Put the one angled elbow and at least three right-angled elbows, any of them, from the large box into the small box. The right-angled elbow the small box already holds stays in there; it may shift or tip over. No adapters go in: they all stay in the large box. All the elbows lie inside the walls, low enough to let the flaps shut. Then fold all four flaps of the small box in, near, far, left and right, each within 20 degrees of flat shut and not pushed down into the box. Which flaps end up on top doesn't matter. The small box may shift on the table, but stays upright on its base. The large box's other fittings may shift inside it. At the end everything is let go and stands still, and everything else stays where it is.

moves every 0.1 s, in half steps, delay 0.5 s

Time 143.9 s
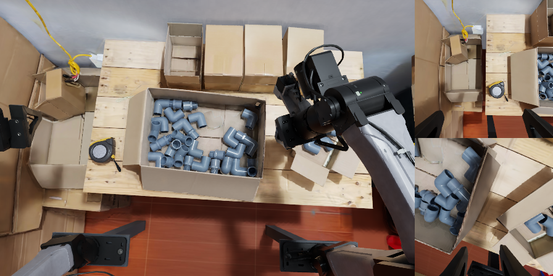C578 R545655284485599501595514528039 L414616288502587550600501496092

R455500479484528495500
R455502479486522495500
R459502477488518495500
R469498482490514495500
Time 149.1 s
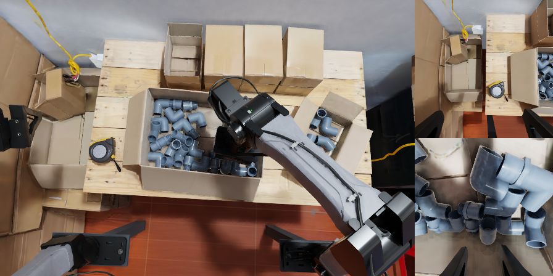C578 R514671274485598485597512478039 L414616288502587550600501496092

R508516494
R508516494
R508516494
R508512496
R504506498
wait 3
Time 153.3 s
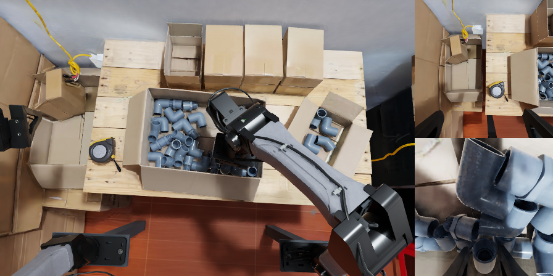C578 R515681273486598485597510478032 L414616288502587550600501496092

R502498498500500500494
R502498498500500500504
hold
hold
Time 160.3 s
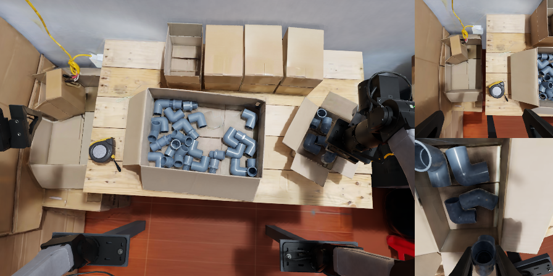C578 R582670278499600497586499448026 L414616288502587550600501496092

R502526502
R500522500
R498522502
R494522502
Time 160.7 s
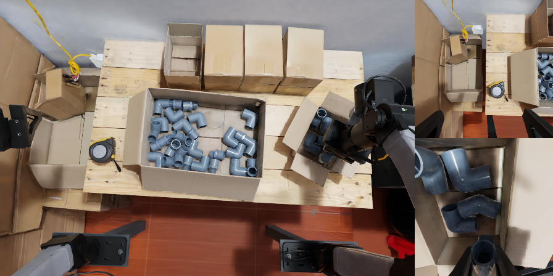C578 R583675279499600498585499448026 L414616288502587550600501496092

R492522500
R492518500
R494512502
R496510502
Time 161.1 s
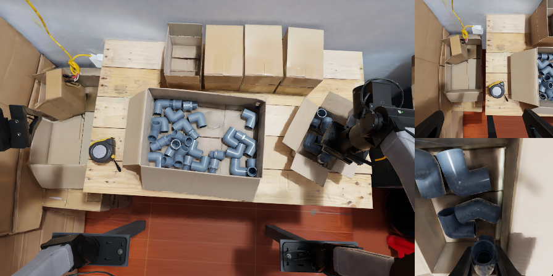C578 R583677279500600499585500448026 L414616288502587550600501496092

R496510502
R494510500
R494508500
R494508500
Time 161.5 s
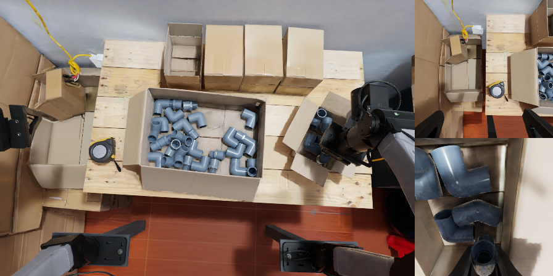C578 R583679279500600499585500448026 L414616288502587550600501496092

R494508500
R494508500
R496508500
R496508500
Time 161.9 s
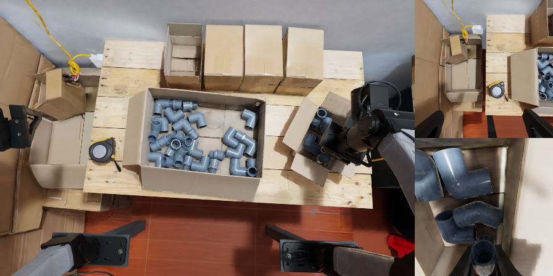C578 R583679279500600500585500448026 L414616288502587550600501496092

R496506500
R496504500
R496502500
R496502498
hold
R496502500
hold
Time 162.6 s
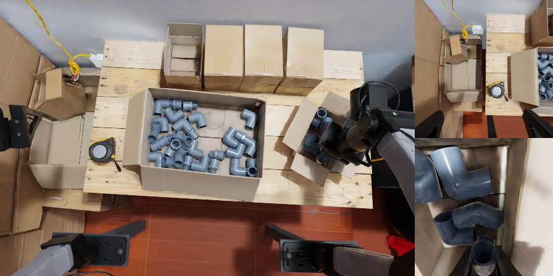C578 R583680279500600499585500448026 L414616288502587550600501496092

hold
hold
hold
hold
R498500500500500500514
R498500500500500500509
R498500500500500500505
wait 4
R498470502504500500500
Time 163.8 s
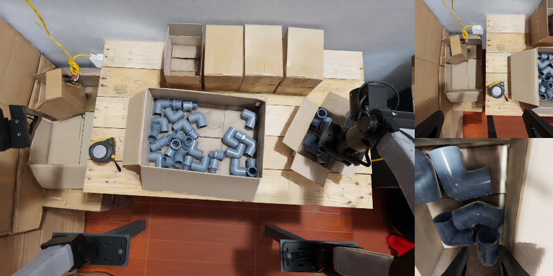C578 R583680279500600499585500447036 L414616288502587550600501496092

R498440504506500500500
R498410502510494499500
R498384500512486497500
R495374486514472493500
R494376472513458489500
R490390459511450485500
R493398455511446481500
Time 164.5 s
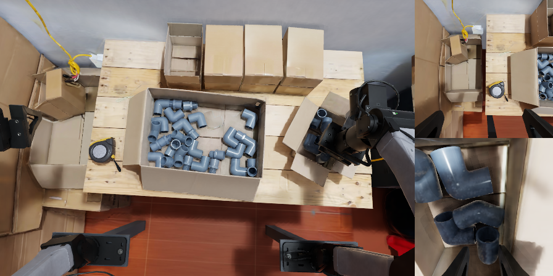C578 R583678280500600499585500447035 L414616288502587550600501496092

R491408455511444479506
R491414455513444477506
R491422453514444475513
R491428449514444475510
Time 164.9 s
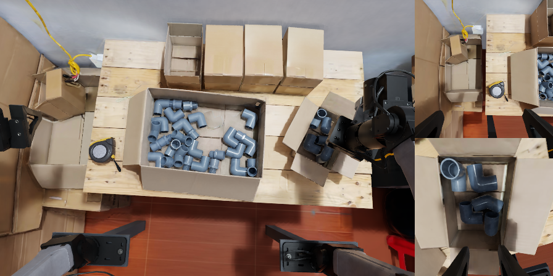C578 R581663281502600509590502457035 L414616288502587550600501496092

R489438445512446473515
R488450441508446470510
R486462439508448468514
R488474435506450466510
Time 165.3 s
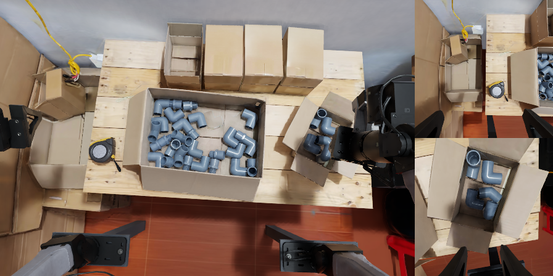C578 R578652276507598517598497481042 L414616288502587550600501496092

R490490435506452466515
R492498437508454464510
R495518452510456465515
R496528464512456465511
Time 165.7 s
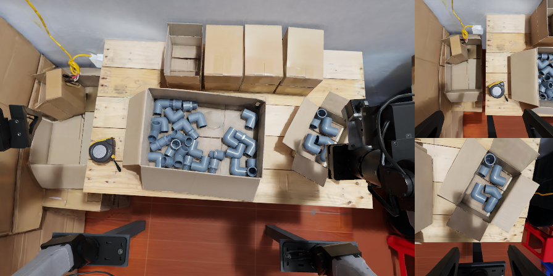C578 R573644270511596527599487507060 L414616288502587550600501496092

R503546482512460463512
R504548500516462465507
R505528516518472475500
R504518526519476481500
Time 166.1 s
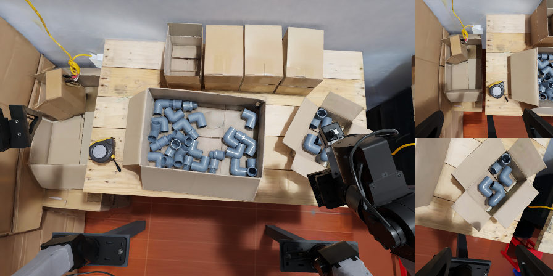C578 R568644261516593535591473531078 L414616288502587550600501496092

R504510530519480485500
R502516526517480485500
R503512524515482487500
R501502522515484491500
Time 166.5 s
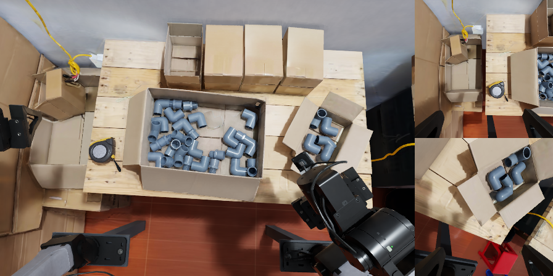C578 R567655254524590537576459551091 L414616288502587550600501496092

R501498522514488495500
R501496520512488495500
R501498518512490495500
R503500518510490495500
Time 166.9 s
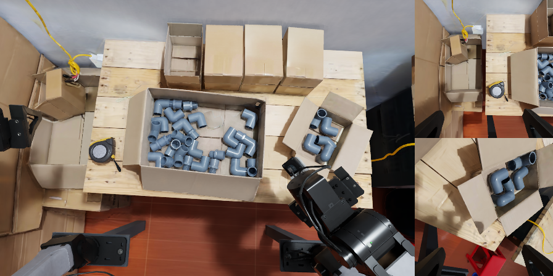C578 R568661256528587541567452556091 L414616288502587550600501496092

R503500518510492495500
R503496518510492495500
R503490516512494497500
R503488514510496499500
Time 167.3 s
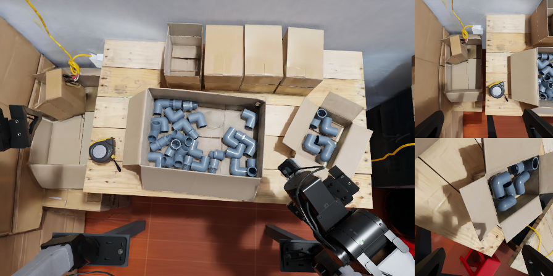C578 R568663257529585544562449559091 L414616288502587550600501496092

R503486512510498499500
R503484512510498499500
R503486512510498499500
R503486512510498499500
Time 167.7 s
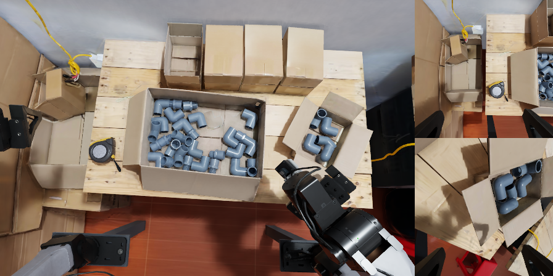C578 R568666258529585545559447561091 L414616288502587550600501496092

R503486510510498499500
R503486510508498498500
R503486510508498498500
R503486510508498498500
R503486510508498498500
R503486510508498498500
R503486510508498500500
R502488508508498500500
R502492504
R500496504
hold
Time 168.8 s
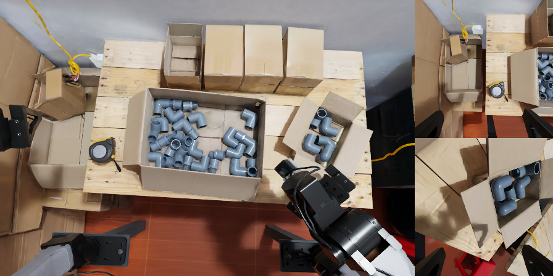C578 R568666258529584546558446561091 L414616288502587550600501496092

hold
hold
R506514508
R509528517
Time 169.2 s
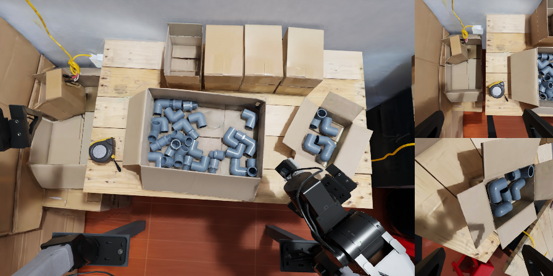C578 R568664259529582549558444560091 L414616288502587550600501496092

R513542523500498500500
R510544531
R506542538500494504500
R503542544500494506500
R503528552502492508500
R505518556502492508500
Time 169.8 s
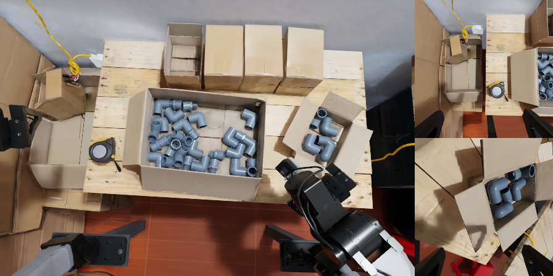C578 R569667260530582549557444560091 L414616288502587550600501496092

R499488550502490508500
R492468540502490508500
R486446531502490508500
R484432529504494508500
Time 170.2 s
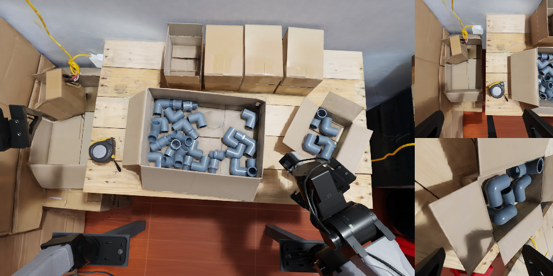C578 R574673264532582548557443559091 L414616288502587550600501496092

R493436522498496506500
R499448516492496506500
R511466523481496509500
R516480533475496513500
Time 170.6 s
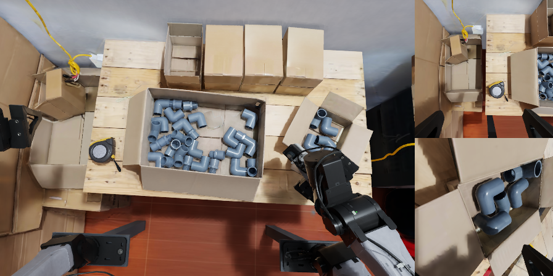C578 R576673270531581549556443559091 L414616288502587550600501496092

R516498541471494516500
R511510543469492520500
R506524540473490520500
R502532538477490521500
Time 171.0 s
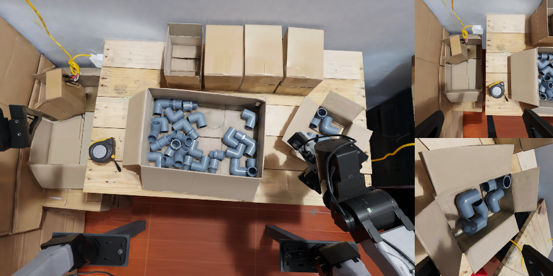C578 R576663276530580552557441557091 L414616288502587550600501496092

R494538528481490521500
R492538528483492519500
R490534525487492519500
R488528525491494517500
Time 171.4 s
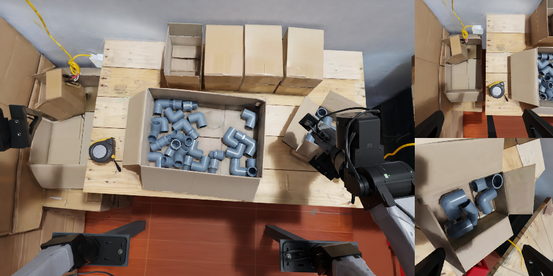C578 R582662283528586542561450562091 L414616288502587550600501496092

R489522523495494518500
R487518523497496516500
R487496517497496514500
R487474511499498512500
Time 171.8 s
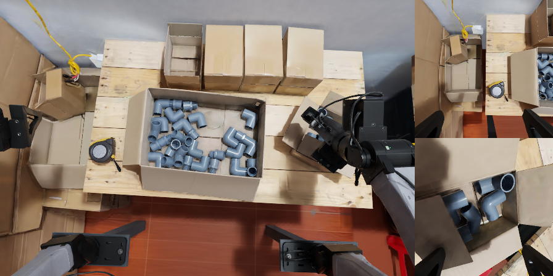C578 R584669286523592531562462568091 L414616288502587550600501496092

R489450511495498512500
R490432507491496511500
R501434524481488513500
R510456533469480514500
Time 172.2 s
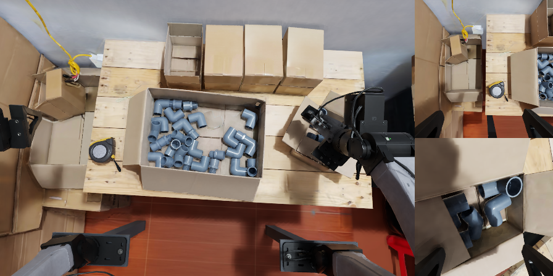C578 R585672287520594528562466571091 L414616288502587550600501496092

R510482527463478514500
R507498520463478516500
R499504510465478516500
R499504510471480516500
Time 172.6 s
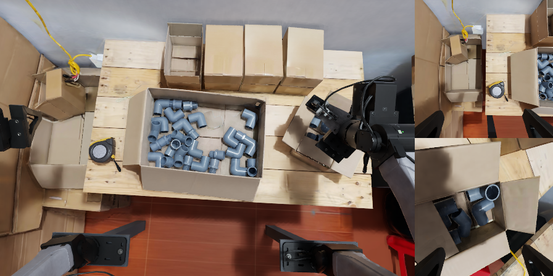C578 R585663292519593532562463570091 L414616288502587550600501496092

R496506506473482516500
R492506500477484517500
R490512497479488515500
R489518491481490515500
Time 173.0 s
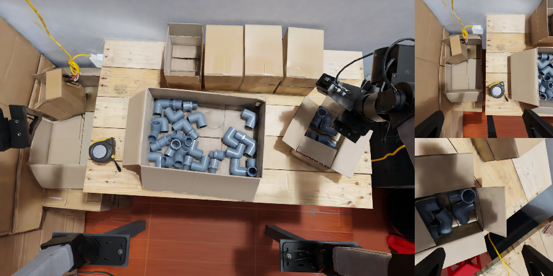C578 R590657301516596524557471577091 L414616288502587550600501496092

R489522491481492515500
R490520493483494515500
R490520497485494515500
R490516495487496515500
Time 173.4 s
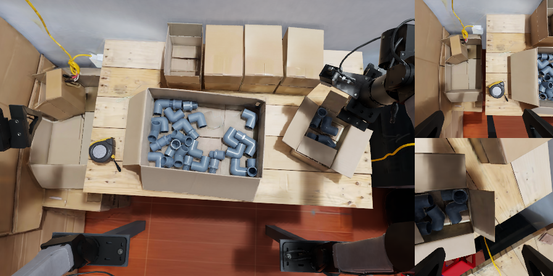C578 R592657306513597518551477583091 L414616288502587550600501496092

R487514491487496513500
R487510489489498513500
R485508487489498513500
R485508487489498513500
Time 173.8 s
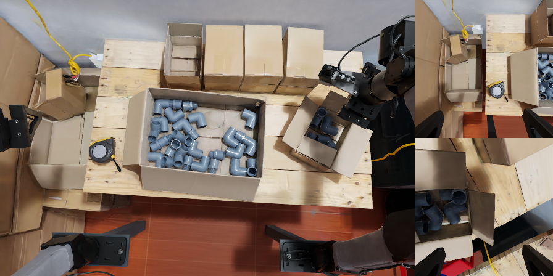C578 R593659307512598515549481585091 L414616288502587550600501496092

R485508487489498513500
R485508487489498513500
R485508487489498513500
R485508487489500513500
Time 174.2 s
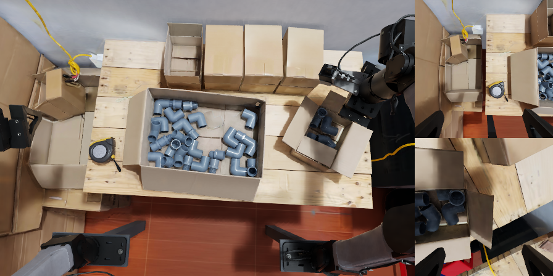C578 R593660308512598514548482586091 L414616288502587550600501496092

R485508487489500513500
R485508487489500513500
R485508487489500513500
R485508487489500513500
R485508487489500513500
R487508487491500511500
R491506489494500508500
R494502492496500506500
R496502496
R498502496
hold
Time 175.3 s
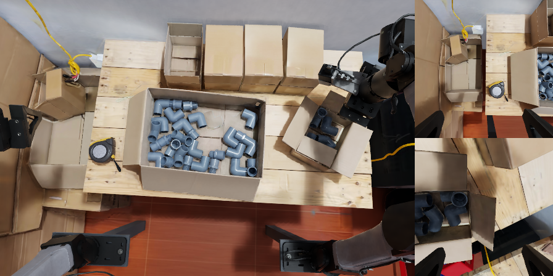C578 R592660308509599512548485587091 L414616288502587550600501496092

hold
hold
hold
R502514502494502504500
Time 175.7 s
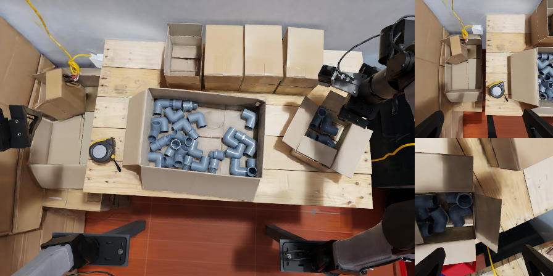C578 R591661307506599511548488587091 L414616288502587550600501496092

R506526506490504505500
R506542504485506509500
R504552496481506511500
R495550482477504513500
R488546473475502515500
R476522462475502515500
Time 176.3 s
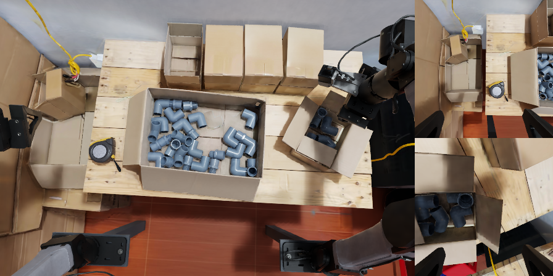C578 R592662307505599509549489587091 L414616288502587550600501496092

R471502454475502515500
R469472448483500511500
R467456444490500507500
R466454440494500504500
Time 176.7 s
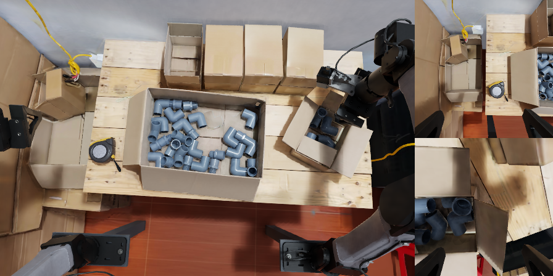C578 R593670307500600499551501586091 L414616288502587550600501496092

R464452434
R458470431
R456492435498502504500
R461516446
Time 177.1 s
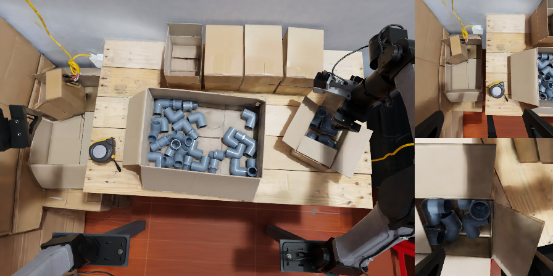C578 R590672302494599489551512585091 L414616288502587550600501496092

R468530462
R477532483504504500500
R482530495508504500500
R486526503508504500500
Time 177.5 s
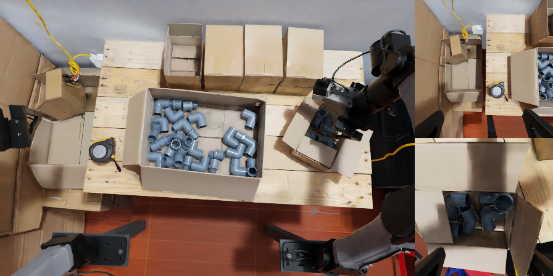C578 R587668295493599488550514585091 L414616288502587550600501496092

R488528503508502500500
R488502503506502500500
R488478505506502500500
R488452503508506500500
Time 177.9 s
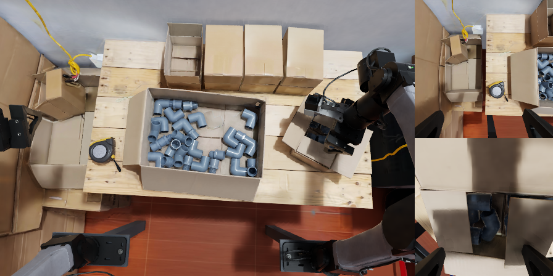C578 R583673287491598482550520584091 L414616288502587550600501496092

R488428501508510502500
R495418488508524504500
R502414474509538509500
R509426458507548510500
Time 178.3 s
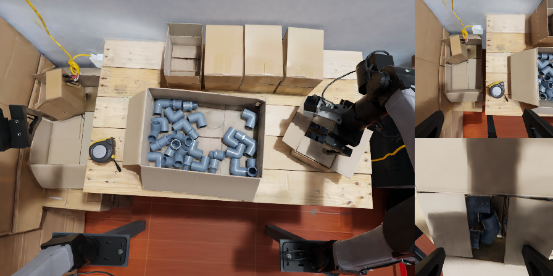C578 R583674287492598483550519584091 L414616288502587550600501496092

R515436455505554512500
R515448457505556514500
R513460459503556516500
R513468459503556518500
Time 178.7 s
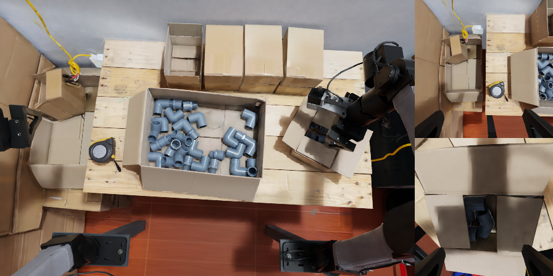C578 R583667290490599488554515583091 L414616288502587550600501496092

R511472459503554520500
R510476461503554520500
R508478460503554522500
R510480463503552524500
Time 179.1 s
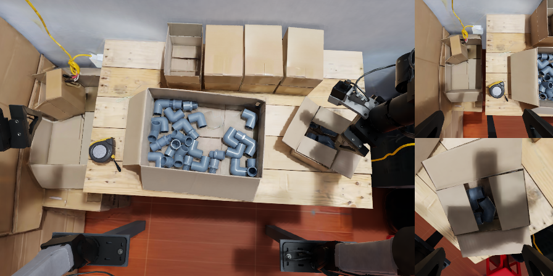C578 R588658286483598497572515568091 L414616288502587550600501496092

R510482465503552524500
R510486467502550526500
R508490466500550526500
R510496467500550528500
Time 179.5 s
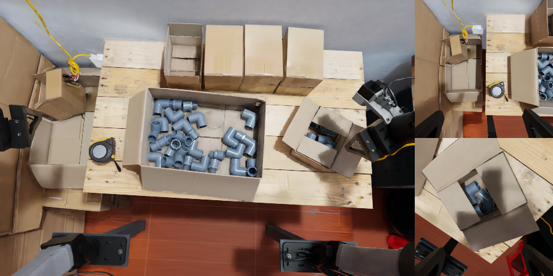C578 R593655282475597505586520547091 L414616288502587550600501496092

R510500469500550528500
R508512472500548530500
R505522478500546528500
R499516490503532520500
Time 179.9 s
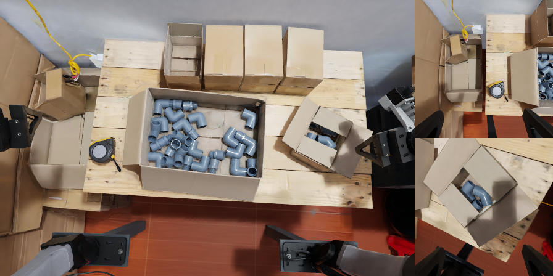C578 R598654278467594513593529524091 L414616288502587550600501496092

R496518502505528516500
R495518510505524512500
R496524508503522512500
R498524508503520510500
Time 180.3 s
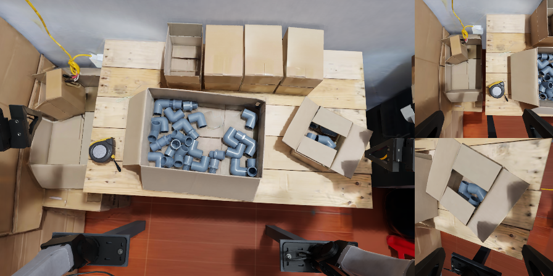C578 R602656273459589520591542499091 L414616288502587550600501496092

R497518510504516506500
R495520510504514506500
R495520510504514506500
R494524508504514508500
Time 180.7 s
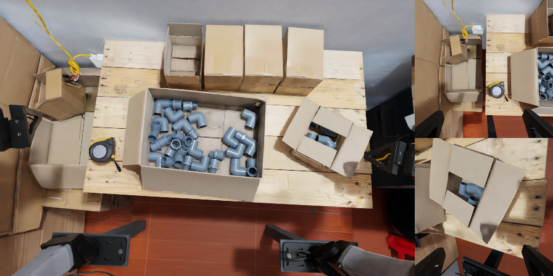C578 R603659271453585524585550487091 L414616288502587550600501496092

R494524508502514508500
R496518508502510506500
R498514508502508504500
R498512508502506502500
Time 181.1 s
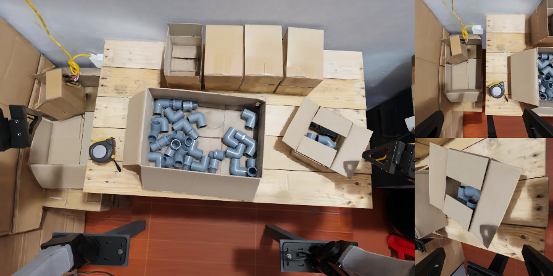C578 R602661271452584527583553482091 L414616288502587550600501496092

R496510506502506502500
R496510504502506502500
R494510504502504502500
R494510504
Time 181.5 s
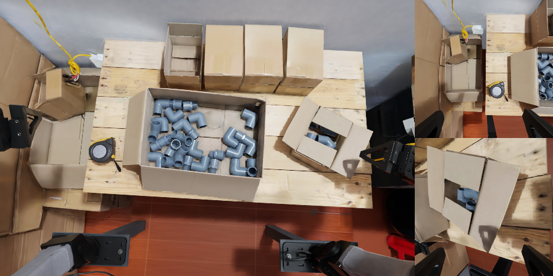C578 R602663272451583528581555478091 L414616288502587550600501496092

R494510504
R494510504
R494510504
R496506504
